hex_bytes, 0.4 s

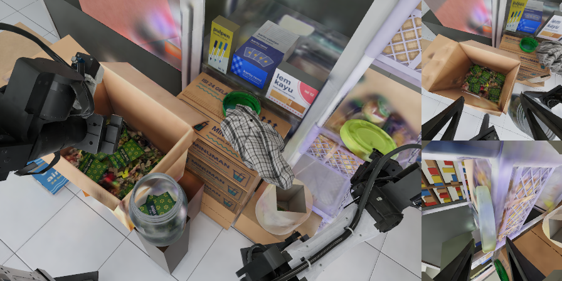R 457 633 337, 33 49 81, -25 87 -42, 50. L -173 467 312, 19 72 67, 96 1 -28, 91. Camera 1297, 7 86 51, 100 -8 0

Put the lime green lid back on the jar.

80680E8137FA8088109FA800800800800800800000
